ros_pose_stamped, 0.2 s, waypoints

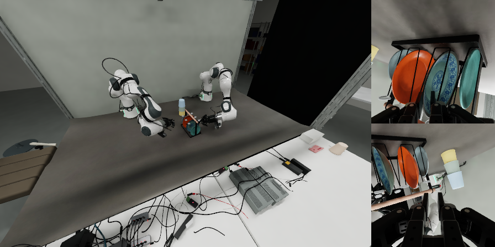R 525 -162 191, -63 67 -39, -78 -57 28, 17. L 545 103 114, -50 -78 -37, 86 -43 -27, 16. Camera 1357 -377 828, -73 30 -62, 39 92 0
right_pose: {position: {x: 0.5255, y: -0.1621, z: 0.1911}, orientation: {x: -0.705, y: 0.444, z: 0.535, w: 0.141}}
right_gripper: {position: 0.0166}
left_pose: {position: {x: 0.5453, y: 0.1034, z: 0.1138}, orientation: {x: 0.659, y: 0.499, z: -0.528, w: 0.193}}
left_gripper: {position: 0.0164}

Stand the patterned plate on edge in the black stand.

right_pose: {position: {x: 0.5249, y: -0.1626, z: 0.1918}, orientation: {x: -0.708, y: 0.441, z: 0.534, w: 0.139}}
left_pose: {position: {x: 0.5677, y: 0.1560, z: 0.1335}, orientation: {x: 0.661, y: 0.498, z: -0.528, w: 0.191}}
left_gripper: {position: 0.0167}
